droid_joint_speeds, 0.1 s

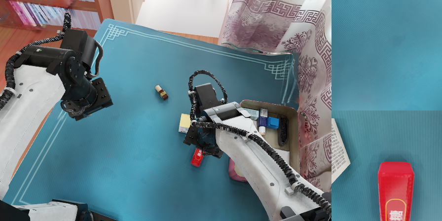R joints 34 108 77 -53 2 41, 306 -29 59, 9 3 -100, -11 -99 -4, 60. L joints 9 86 73 -69 0 -35, 285 273 154, 14 2 -99, 68 -73 8, 50. Camera 94 18 699, 40 13 -91, 30 -95 0

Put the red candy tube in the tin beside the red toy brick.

[0.01, 0.06, -0.04, 0.02, 0.01, 0.01, 0.37, 0.00, 0.00, 0.00, 0.00, 0.00, 0.00, 0.47]
